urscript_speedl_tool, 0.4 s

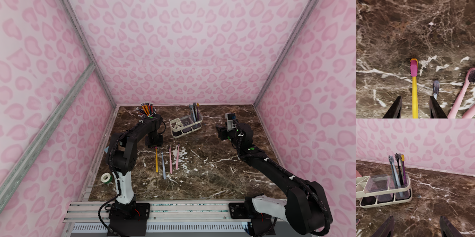R 242 672 502, -28 32 90, 96 3 29, 58. L -148 838 447, 1 100 -7, 99 0 11, 35. Camera 889, -1 77 63, 100 1 0

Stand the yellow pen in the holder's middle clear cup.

speedl(in_tool([-0.041, 0.054, -0.105, -0.12, -0.17, 0.01]), a=5) # right
rq_move(0) # right
speedl(in_tool([0.001, 0.000, 0.000, 0.00, 0.00, 0.00]), a=5) # left
rq_move(161) # left
